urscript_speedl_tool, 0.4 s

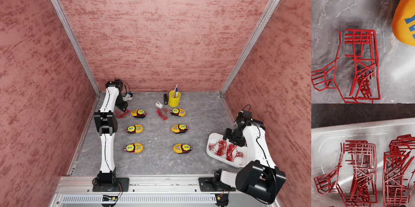R 451 749 321, 8 99 10, 87 -2 -48, 56. L -246 789 591, 0 100 3, 77 2 -64, 51. Camera 888, 1 77 63, 100 -1 0

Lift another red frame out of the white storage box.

speedl(in_tool([0.000, 0.001, 0.000, 0.00, -0.01, 0.00]), a=5) # right
rq_move(101) # right
speedl(in_tool([0.000, 0.000, 0.000, 0.00, 0.00, 0.00]), a=5) # left
rq_move(112) # left
